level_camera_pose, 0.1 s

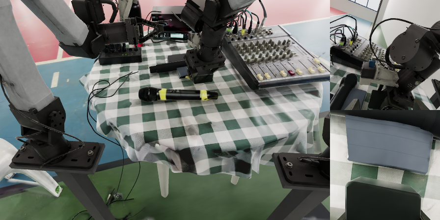R 98 363 557, -9 95 31, 96 -1 30, 62. L -31 216 576, 99 1 16, 16 -35 -92, 59. Camera 412, -3 68 73, 100 5 0
R525591389491595531596499530062 L492554394599501516516465408059

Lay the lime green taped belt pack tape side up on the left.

R521575393470590533594522525035 L492554394599501516515464408061
